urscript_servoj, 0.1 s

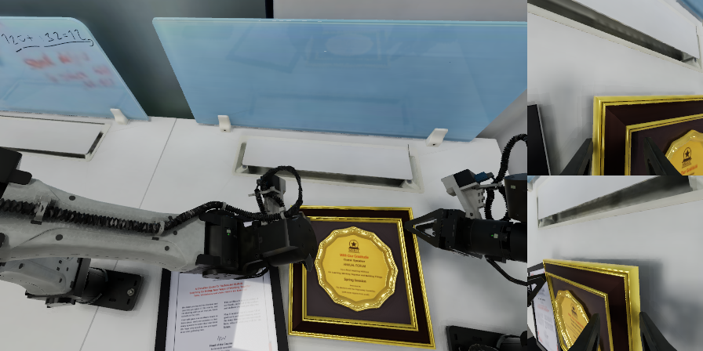R joints 19 57 22 -22 -28 29, 194 -249 67, 31 60 -74, 8 -79 -61, 37. L joints -77 109 62 -7 -28 -79, 180 -14 51, 58 -39 -72, 3 -87 49, 46. Camera 1 -9 568, 48 14 -87, 15 -99 -7
servoj([0.3343, 0.9873, 0.3789, -0.3775, -0.4882, 0.5130]) # right
rq_move(156) # right
servoj([-1.3396, 1.8985, 1.0738, -0.1293, -0.4925, -1.3765]) # left
rq_move(130) # left

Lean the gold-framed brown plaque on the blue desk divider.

servoj([0.3704, 0.8719, 0.4318, -0.3806, -0.5867, 0.5028]) # right
rq_move(160) # right
servoj([-1.3538, 1.8136, 1.0738, -0.0351, -0.4880, -1.3260]) # left
rq_move(152) # left
